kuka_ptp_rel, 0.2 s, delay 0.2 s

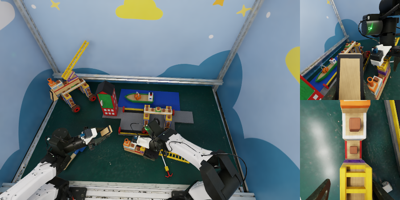R joints 41 84 50 -38 -14 -34, 208 -82 65, 8 37 -93, 97 -24 0, 62. L joints -17 48 17 26 46 22, 231 113 216, 47 -88 -7, -85 -42 -32, 31. Camera -115 -76 901, 62 -1 -78, 3 -100 3

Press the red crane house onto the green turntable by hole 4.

R: PTP_REL {A1 0.31, A2 0.90, A3 -0.46, A4 1.50, A5 0.06, A6 0.23}
R: GRIP(62.2)
L: GRIP(0.0)
